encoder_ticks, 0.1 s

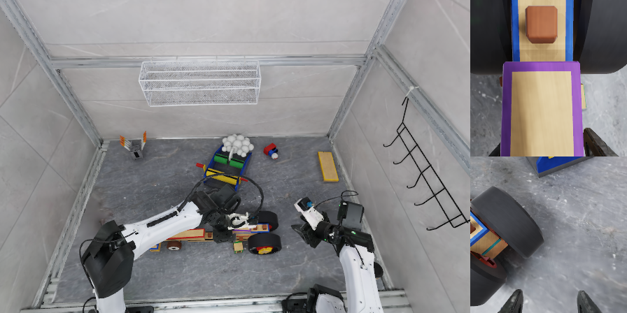R joints -20 56 37 -44 -40 -50, 243 -277 132, 55 48 -68, 65 -76 -1, 45. L joints -52 109 85 -50 13 37, 235 -49 91, 0 -36 -93, -100 -1 0, 57. Camera -67 -30 912, 61 -4 -79, -5 -100 2
1821,2686,2474,1553,1587,1474,45,1461,3291,3019,1482,2195,2463,57

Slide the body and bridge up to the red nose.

1821,2686,2474,1553,1587,1474,45,1460,3290,3030,1482,2193,2463,58
